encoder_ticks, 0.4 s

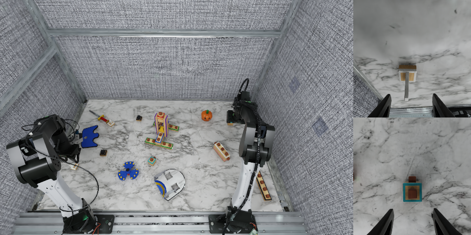R joints -11 126 104 -42 -2 -4, 521 -400 65, 42 -5 -91, -11 -99 0, 53. L joints 27 109 80 -72 -6 34, 265 454 64, -21 1 -98, -13 -99 1, 56. Camera -128 -60 869, 64 -1 -77, 0 -100 1
1921,3484,3228,1571,2021,1997,53,2353,3284,2961,1227,1982,2430,56

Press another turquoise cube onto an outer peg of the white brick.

1921,3484,3228,1571,2021,1997,54,2355,3280,2963,1235,1976,2436,56
